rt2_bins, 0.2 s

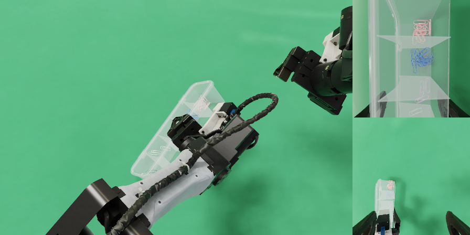R 395 -246 202, 41 19 -89, -45 -81 -38, 92. L 366 -25 63, 69 22 -69, -45 -62 -64, 70. Camera 65 18 807, 41 -3 -91, -6 -100 0

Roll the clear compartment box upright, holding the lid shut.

0 128 128 128 128 128 128 1 127 127 123 143 119 126 94
